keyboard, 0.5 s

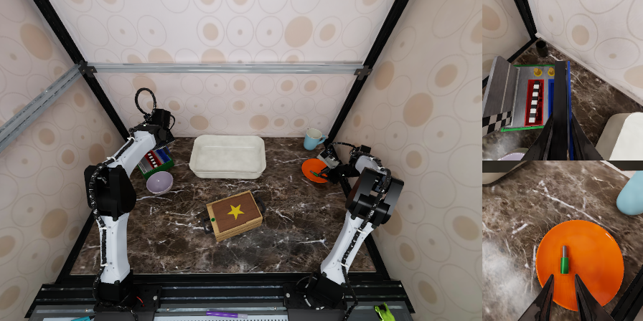R 394 750 541, -45 77 44, 70 0 71, 30. L -367 641 643, -37 72 59, 80 -7 59, 21. Camera 795, 1 77 64, 100 -1 0

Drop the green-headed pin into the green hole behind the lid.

R> x1 L> a1 f7 x11
